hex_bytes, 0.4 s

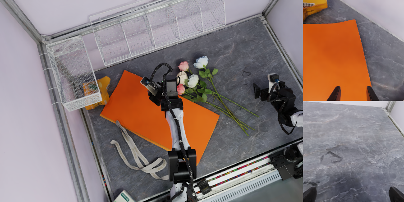R 584 1177 448, -15 46 88, 97 -11 22, 95. L 5 1104 389, -47 71 53, 60 -19 77, 34. Camera 1231, 0 96 29, 100 0 0

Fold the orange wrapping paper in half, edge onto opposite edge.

8008008008008008000117B08DD8B687C71A75EA52
